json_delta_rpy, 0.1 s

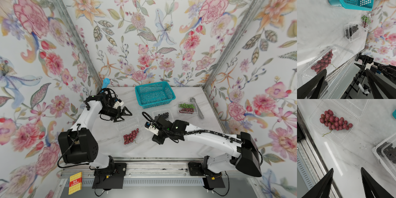R 177 13 130, 19 39 -90, 89 -46 -1, 60. L 278 208 196, 4 -75 -66, 3 -66 75, 92. Camera -58 59 797, 64 0 -77, 0 -100 0

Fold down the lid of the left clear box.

{"right": {"position": {"x": -0.8, "y": -14.2, "z": 3.0}, "rotation": {"roll": 0.2, "pitch": -0.3, "yaw": -0.6}, "grip": 0.82}, "left": {"position": {"x": -3.0, "y": -3.1, "z": -0.1}, "rotation": {"roll": 0.3, "pitch": -0.1, "yaw": -0.1}}}
